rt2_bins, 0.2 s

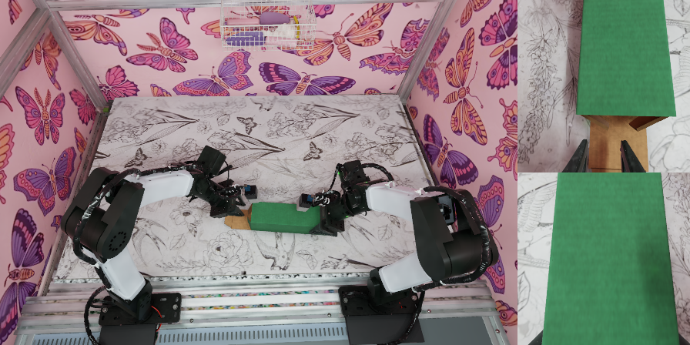R 222 -161 30, 8 59 -81, 99 -11 2, 67. L 259 47 44, -2 -60 -80, -99 11 -5, 28. Camera -156 9 877, 54 -2 -84, -4 -100 0

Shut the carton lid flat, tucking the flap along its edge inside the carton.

0 128 128 128 128 128 128 80 129 138 127 114 131 128 174
